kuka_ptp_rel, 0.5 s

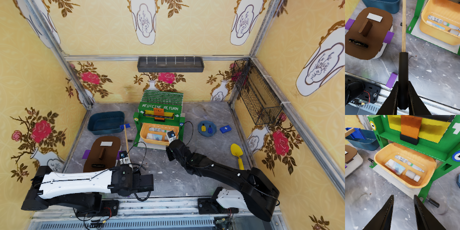R joints 49 72 38 -4 18 14, 276 -67 142, 73 36 -58, 45 -89 0, 40. L joints -83 77 64 -83 -35 -101, 120 125 171, 56 16 -81, 28 -96 0, 18. Camera -130 -64 895, 64 -2 -77, -2 -100 1

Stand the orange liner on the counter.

R: PTP_REL {A1 -7.10, A2 16.35, A3 20.80, A4 -19.42, A5 -18.68, A6 -29.42}
R: GRIP(40.1)
L: GRIP(0.0)
